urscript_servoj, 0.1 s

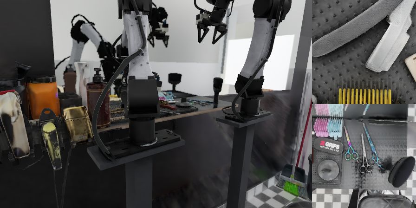R joints -14 77 98 -85 -5 -12, 270 -280 310, 44 -1 -90, -1 -100 1, 92. L joints -22 119 81 -57 16 101, 321 50 24, -16 -23 -96, -85 53 1, 61. Camera -388 451 220, 81 -55 -22, -56 -83 1
servoj([-0.2431, 1.3503, 1.7047, -1.4846, -0.0871, -0.2121]) # right
rq_move(0) # right
servoj([-0.3876, 2.0755, 1.4224, -0.9886, 0.2845, 1.7583]) # left
rq_move(86) # left

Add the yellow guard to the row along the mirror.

servoj([-0.3870, 2.0773, 1.4209, -0.9925, 0.2825, 1.7597]) # left
rq_move(95) # left
